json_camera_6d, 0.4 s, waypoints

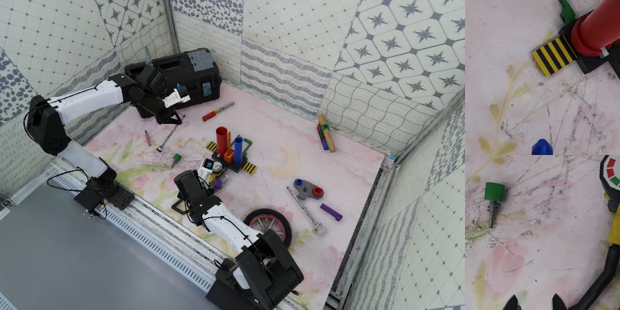R -134 103 940, -23 -22 95, 88 37 30, 35. L -203 -128 1023, 56 38 73, 38 67 -64, 7. Camera 964, 0 -55 -84
{"right": {"position": [-0.134, 0.103, 0.940], "rotation": [0.419, -0.902, -0.108, 0.879, 0.372, 0.299], "gripper": 0.035}, "left": {"position": [-0.203, -0.128, 1.023], "rotation": [0.733, -0.640, -0.230, 0.379, 0.665, -0.643], "gripper": 0.007}}

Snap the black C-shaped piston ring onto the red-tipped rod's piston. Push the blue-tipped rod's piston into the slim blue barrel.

{"right": {"position": [-0.059, 0.131, 0.927], "rotation": [0.689, -0.724, 0.046, 0.709, 0.685, 0.167], "gripper": 0.000}, "left": {"position": [-0.186, -0.145, 0.978], "rotation": [0.535, -0.618, -0.576, 0.160, 0.744, -0.649], "gripper": 0.000}}
